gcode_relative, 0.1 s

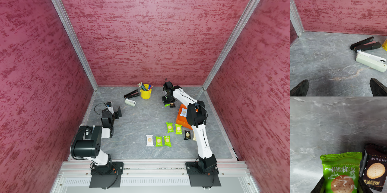R 508 -132 43, 26 5 -97, 24 -97 1, 40. L 397 315 115, 96 5 -28, 7 -100 5, 92. Camera -131 74 893, 64 -1 -77, -1 -100 1

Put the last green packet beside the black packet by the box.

T1 G91 G1 X-0.3 Y-0.1 Z-0.6 A0.0 B0.0 C0.0 S38.5
T2 G91 G1 X0.0 Y0.0 Z0.0 A0.0 B0.0 C0.0 S92.0
